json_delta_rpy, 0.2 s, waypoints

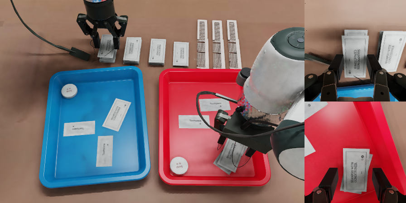R 266 -204 36, 0 0 -100, -45 -89 0, 57. L 595 137 40, -2 1 -100, -7 -100 -1, 45. Camera -3 -5 702, 51 1 -86, 0 -100 -1

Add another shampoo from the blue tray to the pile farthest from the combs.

{"right": {"position": {"x": -9.0, "y": 3.0, "z": -14.2}, "rotation": {"roll": -0.5, "pitch": -0.1, "yaw": -1.4}}, "left": {"position": {"x": 3.9, "y": -1.8, "z": -14.1}, "rotation": {"roll": -0.4, "pitch": -0.8, "yaw": -0.1}, "grip": 0.42}}
